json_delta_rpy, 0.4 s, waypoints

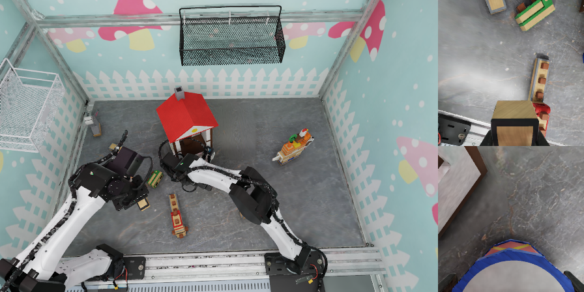R 331 7 30, 43 -26 -87, -53 -85 -1, 92. L 185 204 183, 17 -11 -98, 47 -86 18, 31. Camera -105 -27 986, 51 -3 -86, -3 -100 2

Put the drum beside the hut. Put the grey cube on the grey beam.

{"right": {"position": {"x": -28.0, "y": 21.1, "z": 66.3}, "rotation": {"roll": 1.6, "pitch": -0.9, "yaw": 0.0}, "grip": 0.99}, "left": {"position": {"x": -0.2, "y": -0.1, "z": -0.1}, "rotation": {"roll": -0.1, "pitch": 0.0, "yaw": 0.0}, "grip": 0.00}}
